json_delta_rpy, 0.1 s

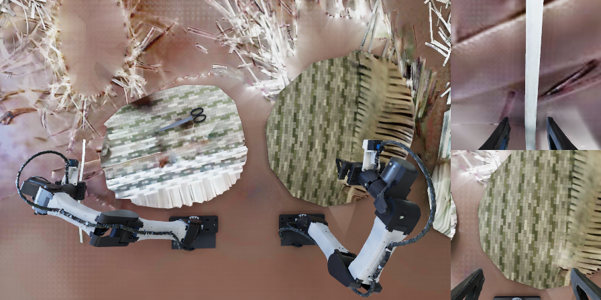R 275 -278 306, 46 0 -89, -1 -100 -1, 93. L 158 679 14, 0 2 -100, -6 -100 -2, 41. Camera 314 222 1143, 0 -10 -99, 1 -99 10

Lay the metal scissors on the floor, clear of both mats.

{"left": {"position": {"x": 1.8, "y": -2.9, "z": 4.0}, "rotation": {"roll": -0.1, "pitch": 0.0, "yaw": -0.4}, "grip": 0.45}}
